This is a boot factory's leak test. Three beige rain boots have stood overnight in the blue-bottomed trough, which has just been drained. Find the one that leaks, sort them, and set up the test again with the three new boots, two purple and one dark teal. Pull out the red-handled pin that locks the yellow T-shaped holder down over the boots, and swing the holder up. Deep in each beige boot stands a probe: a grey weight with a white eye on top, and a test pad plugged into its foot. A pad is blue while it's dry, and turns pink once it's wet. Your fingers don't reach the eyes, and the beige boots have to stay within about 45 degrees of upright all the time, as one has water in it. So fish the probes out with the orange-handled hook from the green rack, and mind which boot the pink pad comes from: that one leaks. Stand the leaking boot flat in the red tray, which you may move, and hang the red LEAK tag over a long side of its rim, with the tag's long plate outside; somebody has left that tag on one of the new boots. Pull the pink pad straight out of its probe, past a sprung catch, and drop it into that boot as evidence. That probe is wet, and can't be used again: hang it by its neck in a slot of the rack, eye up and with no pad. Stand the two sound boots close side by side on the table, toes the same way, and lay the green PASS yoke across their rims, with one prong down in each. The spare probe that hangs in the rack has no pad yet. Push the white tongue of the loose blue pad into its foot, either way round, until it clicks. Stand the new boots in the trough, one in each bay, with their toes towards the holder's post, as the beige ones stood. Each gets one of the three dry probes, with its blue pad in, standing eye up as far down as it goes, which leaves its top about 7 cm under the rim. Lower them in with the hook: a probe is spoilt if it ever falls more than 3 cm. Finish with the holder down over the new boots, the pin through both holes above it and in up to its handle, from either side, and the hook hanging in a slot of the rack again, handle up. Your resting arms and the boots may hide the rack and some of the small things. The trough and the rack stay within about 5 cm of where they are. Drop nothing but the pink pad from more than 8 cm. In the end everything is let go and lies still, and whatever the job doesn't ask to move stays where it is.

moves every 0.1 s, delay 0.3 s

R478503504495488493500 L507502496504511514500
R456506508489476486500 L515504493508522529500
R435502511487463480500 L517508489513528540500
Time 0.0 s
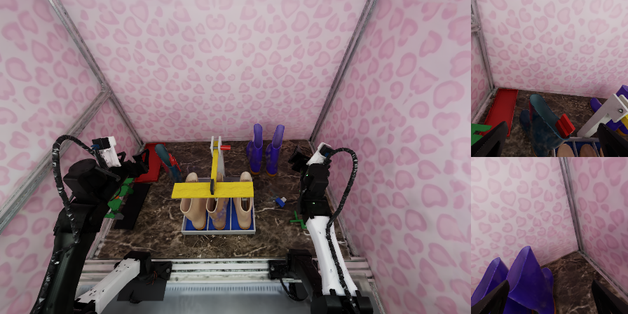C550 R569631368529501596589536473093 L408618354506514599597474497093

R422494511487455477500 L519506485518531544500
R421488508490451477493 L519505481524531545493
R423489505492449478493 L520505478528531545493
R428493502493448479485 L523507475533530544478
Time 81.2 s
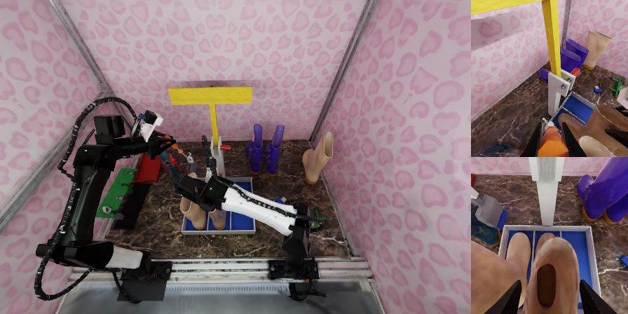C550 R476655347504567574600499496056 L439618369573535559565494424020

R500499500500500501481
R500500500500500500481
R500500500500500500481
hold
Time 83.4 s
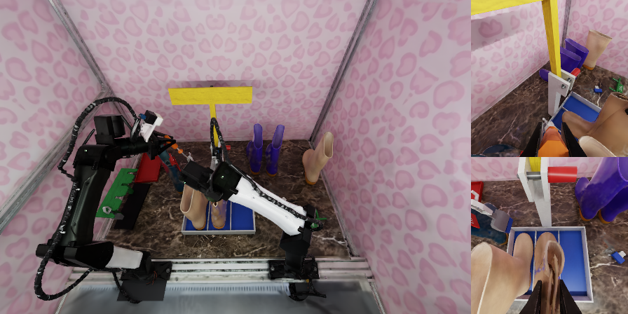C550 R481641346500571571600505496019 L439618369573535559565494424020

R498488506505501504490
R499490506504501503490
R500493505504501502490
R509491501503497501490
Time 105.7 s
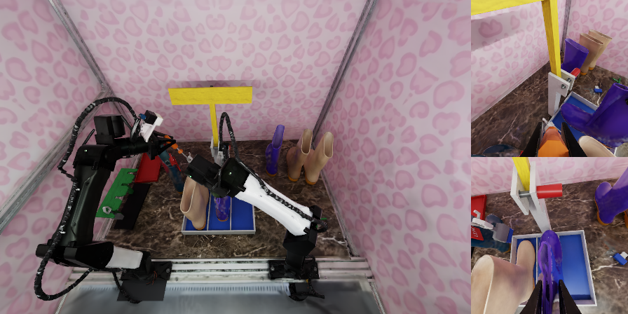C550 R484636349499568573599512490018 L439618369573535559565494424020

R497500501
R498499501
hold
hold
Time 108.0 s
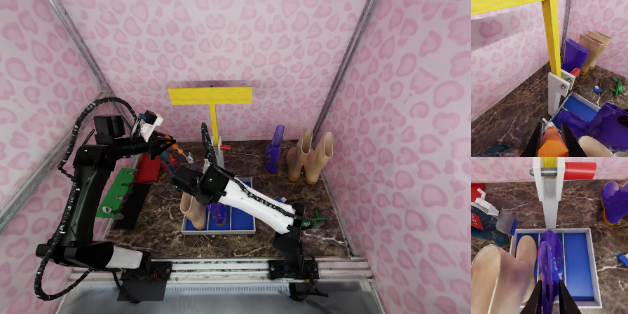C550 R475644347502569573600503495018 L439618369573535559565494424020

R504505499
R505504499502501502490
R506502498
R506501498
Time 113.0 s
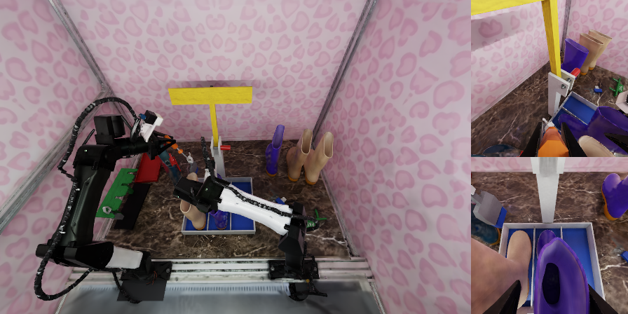C550 R475656346505569572600499494067 L439618369573535559565494424020

R509435502505460512500
R530429508510451512500
R545417513516448515500
R547419510521447513494
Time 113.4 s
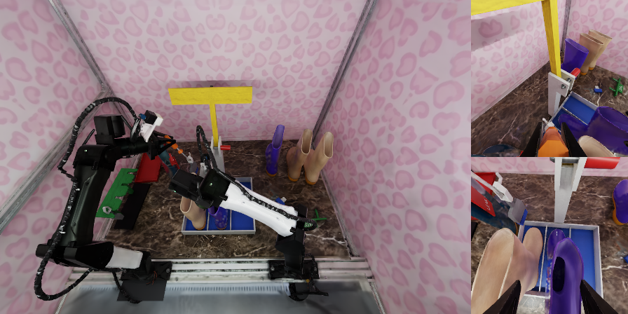C550 R471643342490571569599505509067 L439618369573535559565494424020

R539428504525445510494
R526441496526446509495
R519443489527446511500
R517444491526456512500
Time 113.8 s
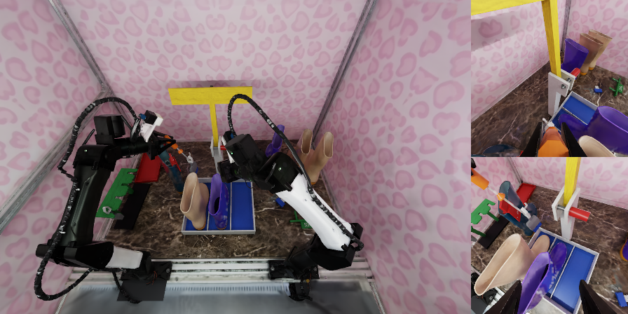C550 R489621349453561563586518547064 L439618369573535559565494424020

R519446496524466511500
R509466493517477507500
R500484488510484504500
R496495484505489501500
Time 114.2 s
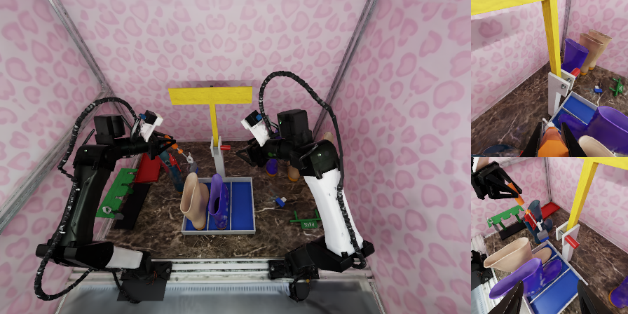C550 R500603352425542552561512578061 L439618369573535559565494424020

R497495486504493501500
R500495489504496500500
R501495492504498500500
R501495493503499500500
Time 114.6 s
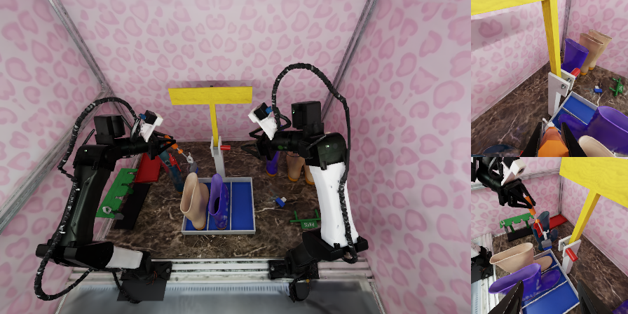C550 R502598352417534544549508587061 L439618369573535559565494424020

R502496494
R501497495
R501499498
hold
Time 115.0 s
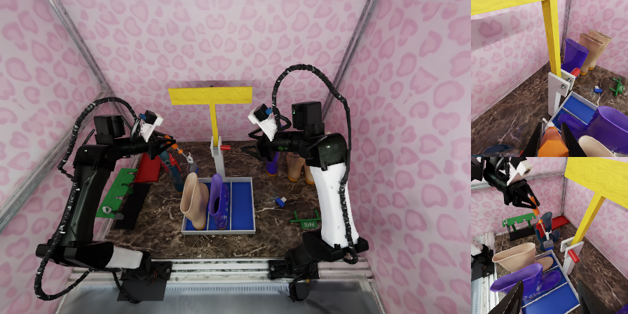C550 R501598350416533542546506588061 L439618369573535559565494424020

R500502502
R500502502
R500502502
R500501502
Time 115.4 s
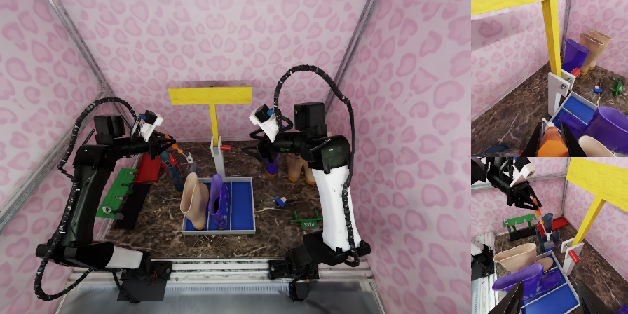C550 R502596349415532542546504589061 L439618369573535559565494424020

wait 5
L504492503501485498490
L508484505501469497490
L515479498502462497490
L513472494504459496490
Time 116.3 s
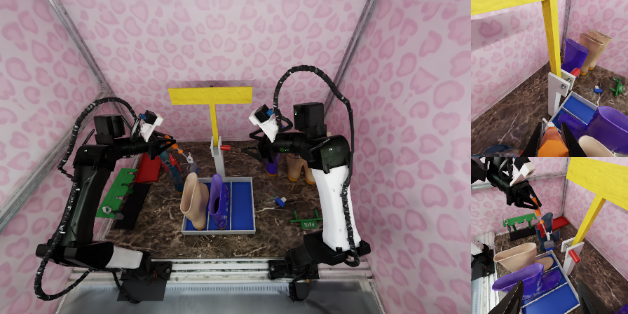C550 R502597349415533542546505589061 L440618369572535560565494425020

L504472494505464496490
L496473496504470496490
L488464495505483496490
L486454490507495495490
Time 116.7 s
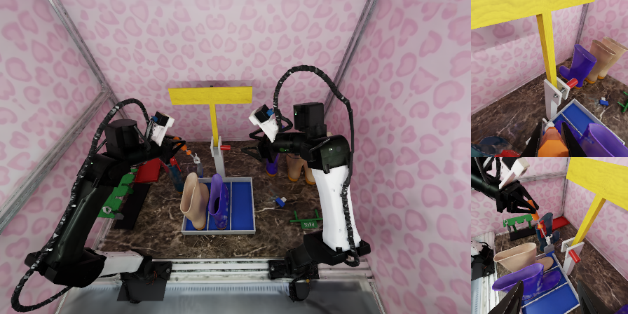C550 R502597349415533542546505589061 L451613363558534574580495440020

L492450484507505495490
L501454479505511496490
L510466474503511499490
L515477469501509500490
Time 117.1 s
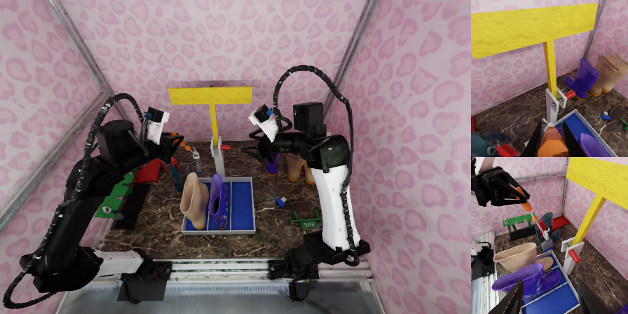C550 R502597349416533542546505589061 L450600357550526582586494449020

L520490459499506502490
L522495453498504502490
L521497457498503501490
L517495465499503499490
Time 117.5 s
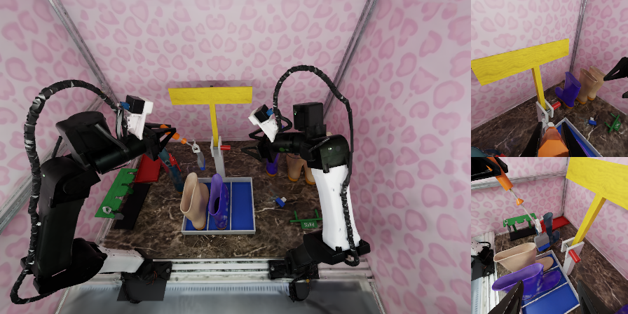C550 R502597349416533542546505589061 L453585347562517577579493439020

L506496485
L498497499500495499490
L494498507500493500490
L494497508500493499490
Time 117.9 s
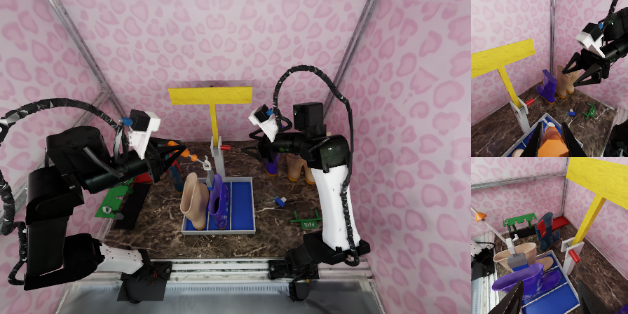C550 R502597349416533542546505589061 L464583329572518567568494427020

L496498507500495499490
L499500507500496500490
L500500506500497500490
L501500505
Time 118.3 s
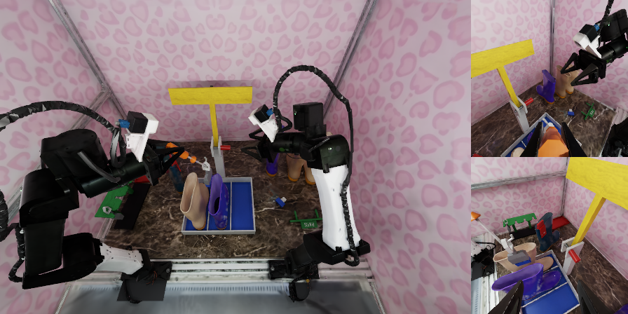C550 R502597349416533542546505589061 L463583328571517568570494429020

L501499503
L500498501
L498497500
L499498499
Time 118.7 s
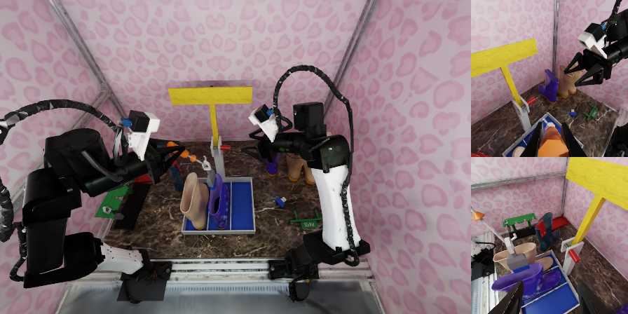C550 R502597349416533542546505589061 L463583330569518570572494431020

L499498499
L500498499
L499498499
L500498499
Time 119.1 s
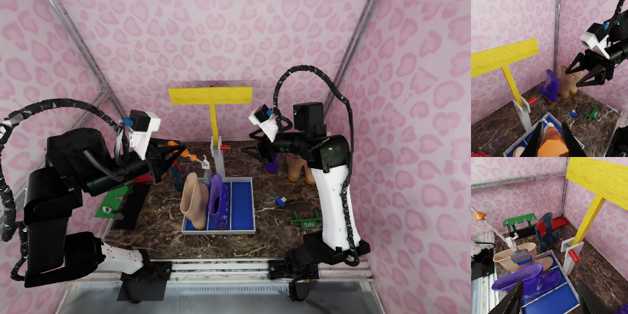C550 R502597349416533542546505589061 L463583330568518571573494431020

L500498499
L500498499
L500498499
L499498499
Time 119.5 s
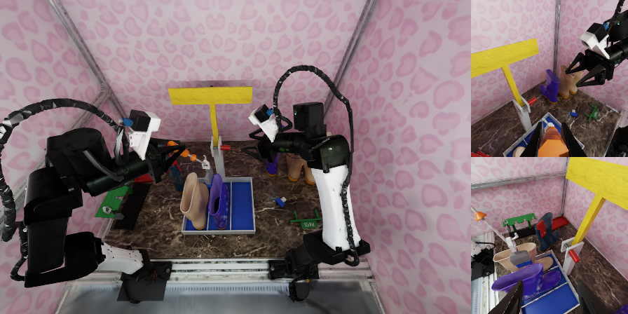C550 R502597349416533542546505589061 L463583330568518571573494431020

hold
hold
hold
L500497499502495498490
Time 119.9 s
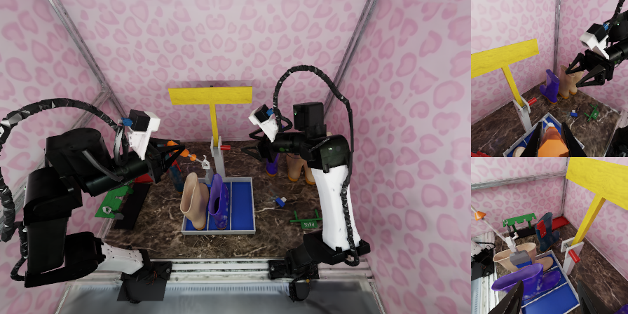C550 R502597349416533542546505589061 L463583330568518571573494431020

L500495499503490497490
L504497496503489497490
L505501497502488497490
L510506495500491499490
L514509491499494501490
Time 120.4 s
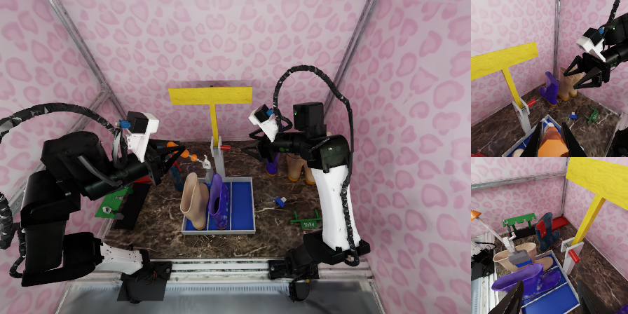C550 R502597349416533542546505589061 L464581328568515572573494432020

L510507495499495501490
L507508502499495502490
L504509507499495502490
L505509505499497503490
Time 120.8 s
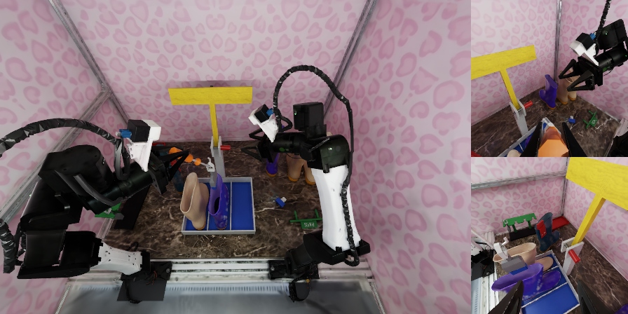C550 R502597349416533542546505589061 L467581323566512574575493434020

L505510504499498503490
L505510504499498503490
L505509503499498503490
L503506502
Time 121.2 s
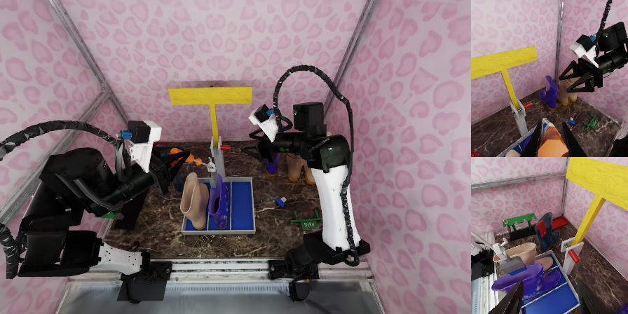C550 R502597349416533542546505589061 L467581323564511576577492436020

L502503501
L501502500
L501502499
L501502499
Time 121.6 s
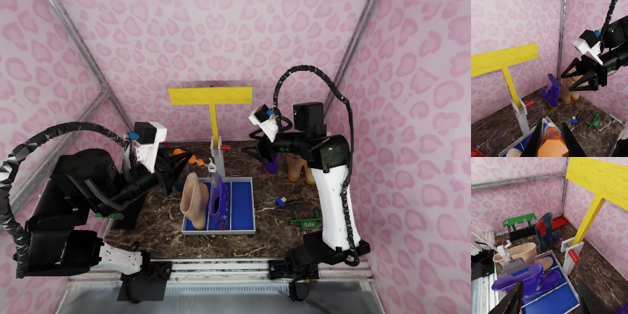C550 R502597349416533542546505589061 L468582324562513577578493438020

hold
hold
hold
hold
L500507500497501503490
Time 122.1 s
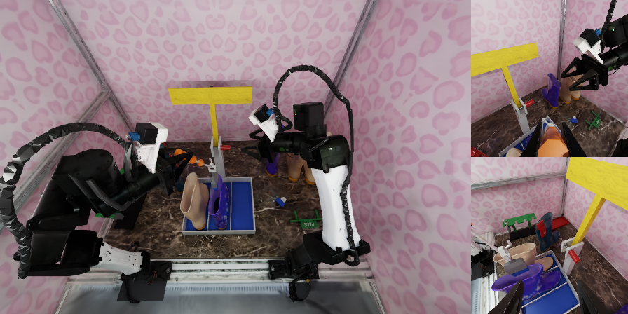C550 R502597349416533542546505589061 L468583324562513577578494438020

L501515501495502505490
L503520503493502507490
L504521505492502507490
L505522506491501507490
L505523506491502506490
L505526506489502507490
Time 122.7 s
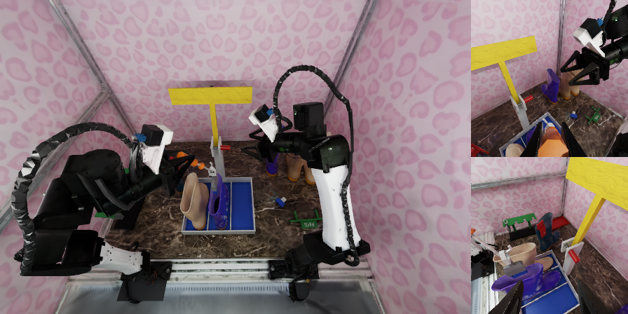C550 R502597349416533542546505589061 L469587325562519576578494438020

L505530508488502507490
L508533510487501508490
L509534510487501509490
L508532509488500509490
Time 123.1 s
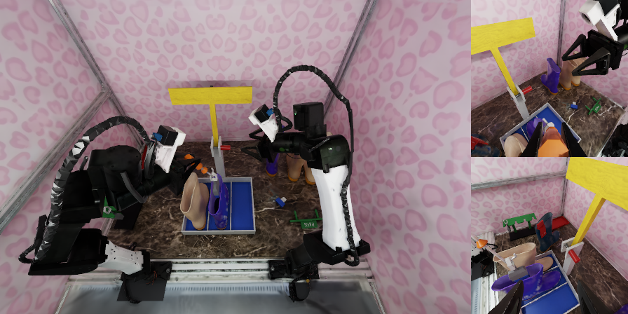C550 R502597349416533542546505589061 L471594327561529574578494438020

L507529508489500508490
L504522508491500506490
L503516509493499504490
L500508506495499502490
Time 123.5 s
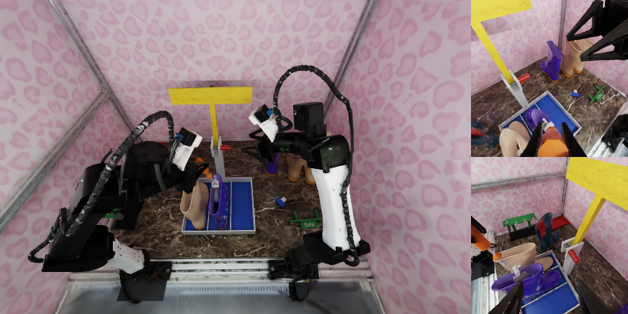C550 R502597349416533542546505589061 L475604331557543570579495439020

L499503502497500501490
L496500500
L496499500
L496499500
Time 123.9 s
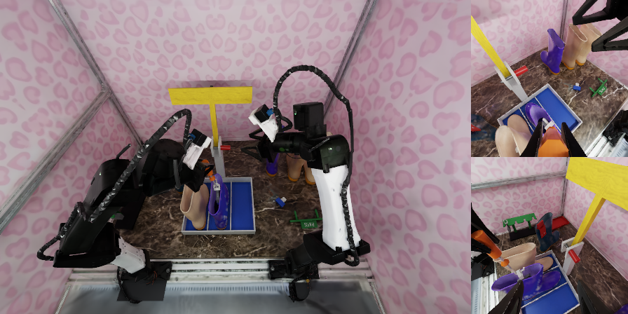C550 R502597349416533542546505589061 L477610334554550568580495441020

L495499501
L496499501
L498500500
hold
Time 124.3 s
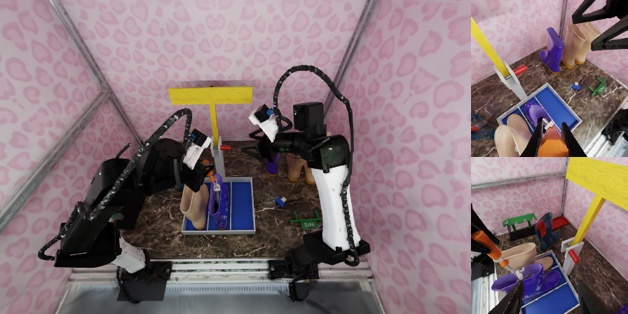C550 R502597349416533542546505589061 L477610334554551567580494440020

hold
hold
hold
hold
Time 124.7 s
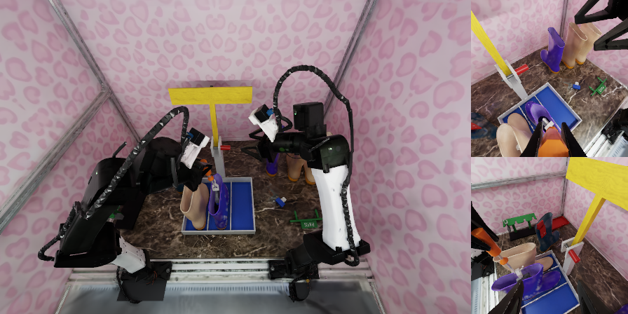C550 R502597349416533542546505589061 L476609334554551567580494441020

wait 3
L502503502499501500490
L503506503498503499490
L503508504497504500490
L503509506497504500490
L503505506499503498490
L504506507500503498490
L505513506500502498490
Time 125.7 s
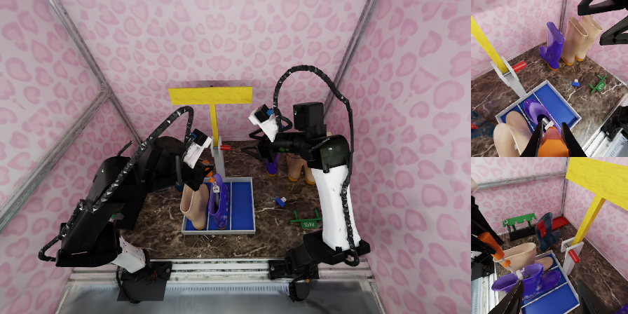C550 R502597349416533542546505589061 L476612335554554564580492440020

L505516505501500497490
L503521503501500498490
L503523503501499498490
L502524503500499499490
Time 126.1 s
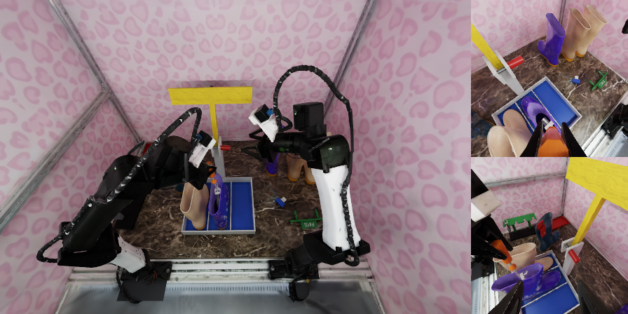C550 R502597349416533542546505589061 L478619337553558562580491440020

L500525502499499500490
L499512501
L498500501502499497490
L499493501503499494490
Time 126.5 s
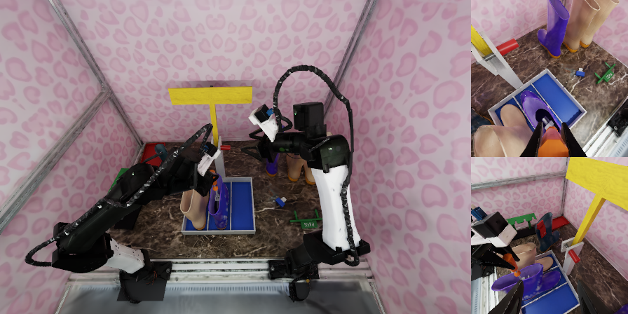C550 R502597349416533542546505589061 L479632338550563560580493440020

L499494501504499494490
L499499501503499495490
L499501501503499496490
L500503501503499496490
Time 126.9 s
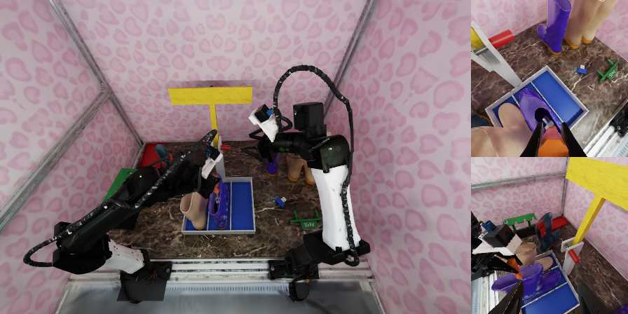C550 R502597349416533542546505589061 L479635338549564559580494440020

L499504501503499495490
L497510500502499497490
L495517499501499499490
L496513499
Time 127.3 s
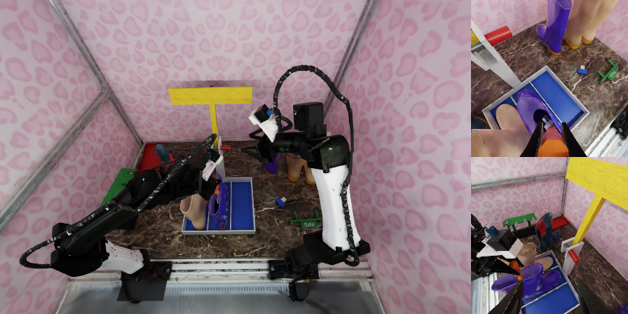C550 R502597349416533542546505589061 L480638338550562560580493441020

L496507499
L497498500
L497498499
L496499499
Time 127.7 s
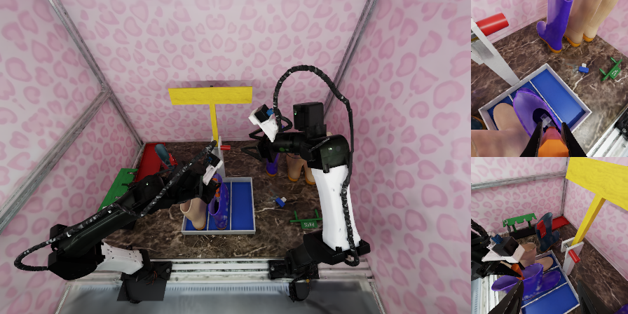C550 R502597349416533542546505589061 L479643338550563560580493441020

L495500499
L495499499
L497500499
hold
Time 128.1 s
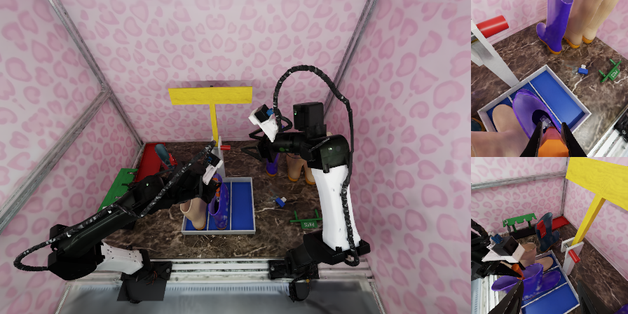C550 R502597349416533542546505589061 L479643338551562560580492441020

L499502501
hold
hold
hold
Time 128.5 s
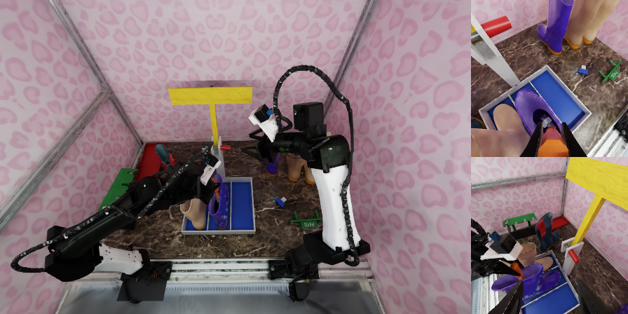C550 R502597349416533542546505589061 L478643338551561561580492441020

L500501496
L499501491500499500490
L499501487
L500499483
L500499483
L499500484
L499502483
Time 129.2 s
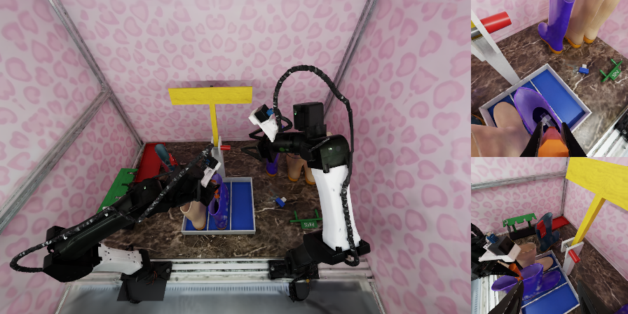C550 R502597349416533542546505589061 L478643336550561562581492442020

L499503482499500502490
L498504487
L498504492
L498504495
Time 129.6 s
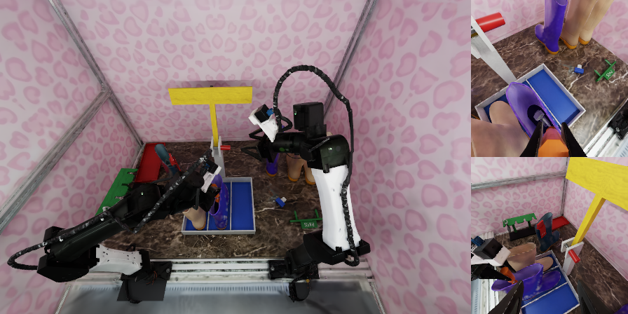C550 R502597349416533542546505589061 L479642331551559562581492441020

L498504495
L498504496
L498503496
L498503496
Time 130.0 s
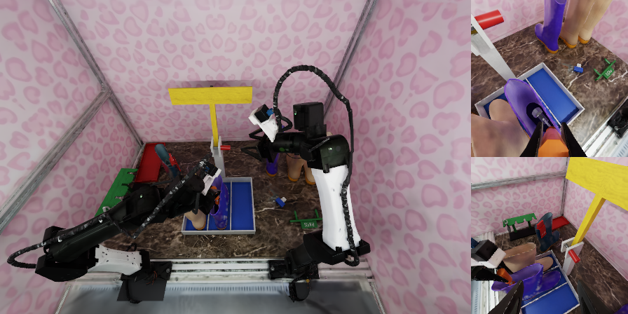C550 R502597349416533542546505589061 L479642330551559562581492442020

L499502497
hold
hold
hold
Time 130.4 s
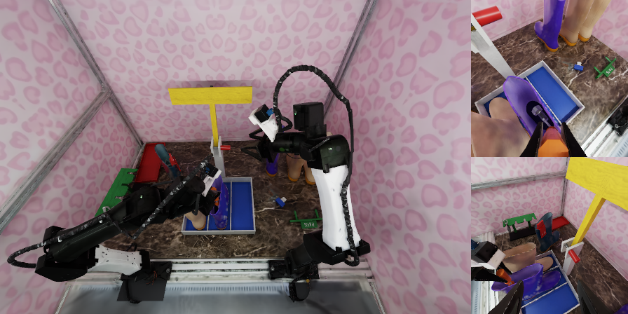C550 R502597349416533542546505589061 L479643329550561562581492442020

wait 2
L496491497498501506490
L492484493497501512490
L495469498497501511490
L498466504498502509490
